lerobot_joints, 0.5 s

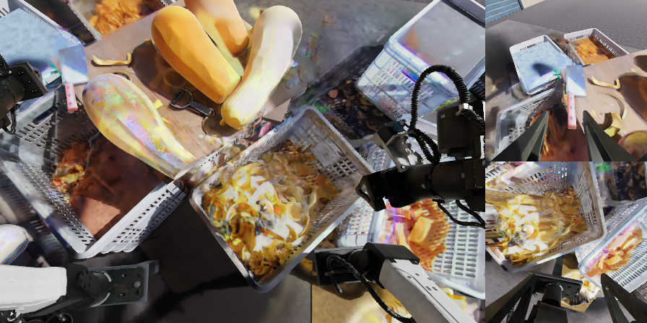R joints -8 58 54 -76 -4 -21, 171 -323 160, 19 5 -98, 23 -97 0, 94. L joints 18 102 65 5 0 3, 487 466 158, 80 26 -54, 28 -96 -4, 50. Camera 90 -7 611, 31 -6 -95, -7 -100 4
{"right_j1.pos": -8.4, "right_j2.pos": 57.5, "right_j3.pos": 53.9, "right_j4.pos": -76.0, "right_j5.pos": -4.2, "right_j6.pos": -21.1, "right_grip.pos": 100, "left_j1.pos": 17.8, "left_j2.pos": 102.1, "left_j3.pos": 64.8, "left_j4.pos": 4.8, "left_j5.pos": 0.1, "left_j6.pos": 2.8, "left_grip.pos": 53}

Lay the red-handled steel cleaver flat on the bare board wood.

{"done": true}
